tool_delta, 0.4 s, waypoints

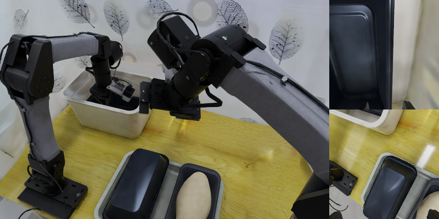R -8 372 368, -35 86 37, 94 33 13, 91. L -220 578 621, -2 100 -5, -29 -5 -96, 35. Camera 692, 0 70 71, 100 0 0

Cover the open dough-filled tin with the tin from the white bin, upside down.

R499501503499499500501 L501498542500500500501
